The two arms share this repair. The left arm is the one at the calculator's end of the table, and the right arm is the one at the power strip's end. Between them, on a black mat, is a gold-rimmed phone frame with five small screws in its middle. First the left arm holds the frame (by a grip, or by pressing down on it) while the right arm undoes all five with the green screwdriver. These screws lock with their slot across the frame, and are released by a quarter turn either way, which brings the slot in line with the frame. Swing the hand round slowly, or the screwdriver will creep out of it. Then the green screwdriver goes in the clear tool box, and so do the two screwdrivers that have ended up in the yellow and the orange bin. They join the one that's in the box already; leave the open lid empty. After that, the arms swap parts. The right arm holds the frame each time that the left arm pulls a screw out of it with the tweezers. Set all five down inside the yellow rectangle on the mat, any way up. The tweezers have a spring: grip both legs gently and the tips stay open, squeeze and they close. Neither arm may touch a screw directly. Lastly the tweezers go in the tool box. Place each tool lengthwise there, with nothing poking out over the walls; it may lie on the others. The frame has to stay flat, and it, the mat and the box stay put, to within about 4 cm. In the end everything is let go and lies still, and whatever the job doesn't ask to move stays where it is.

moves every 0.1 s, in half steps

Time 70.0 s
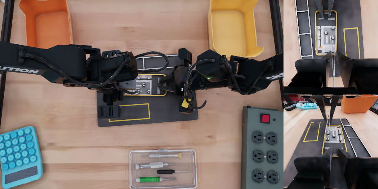C579 R512672290417556502502499600016 L486669285533595500498501400012

R504506500 L499510502
R503506499 L499506502
R503506499 L498504499
R503506499
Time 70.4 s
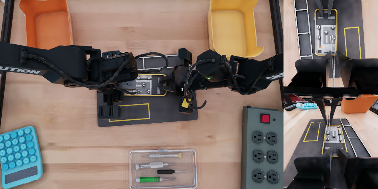C579 R512672290417556502502499600016 L486670285533595500498501400012

R503506499
R503504499
R503504499
R504506500
R503504499
R503506499
R505506498
R505506498
R504506500
R504506500
R503506499
R503506499
R503506499
R504504500
R505506498
R503506499 L500500500498500499488
R504506500 L500500500498500499488
R504504500 L501500503500500500494
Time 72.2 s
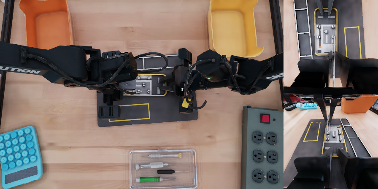C579 R512672290417556502502499600016 L486670285533595500498500400006

R503506499 L500500500500500500494
R503506499 L500498500500500500494
R503504499
R503506499
R504506500
R504506500
R503506499
R504506500
R504504497
R503506499
R503506499
R504506500 L500496500
R503504499 L500490500
R503506499 L500482500
R503504499 L501480489499498497494
